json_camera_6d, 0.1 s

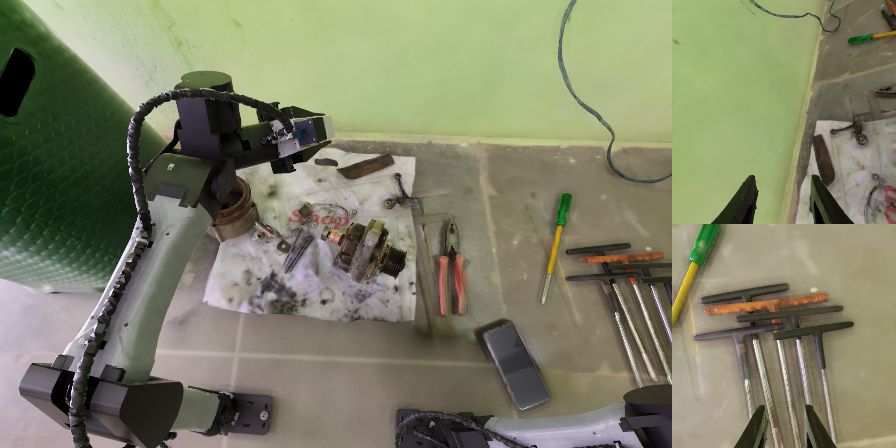R 682 145 573, 12 -15 98, 99 5 -12, 28. L -25 -154 520, 81 -33 49, 22 94 27, 39. Camera 756, -1 -36 -93
{"right": {"position": [0.682, 0.145, 0.573], "rotation": [0.032, -0.987, -0.157, 0.992, 0.051, -0.117], "gripper": 0.028}, "left": {"position": [-0.025, -0.154, 0.520], "rotation": [0.548, 0.115, -0.828, 0.216, 0.937, 0.273], "gripper": 0.039}}

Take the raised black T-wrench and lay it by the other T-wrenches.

{"right": {"position": [0.682, 0.145, 0.575], "rotation": [0.034, -0.987, -0.158, 0.992, 0.052, -0.113], "gripper": 0.028}, "left": {"position": [-0.025, -0.154, 0.520], "rotation": [0.547, 0.115, -0.829, 0.216, 0.937, 0.273], "gripper": 0.040}}
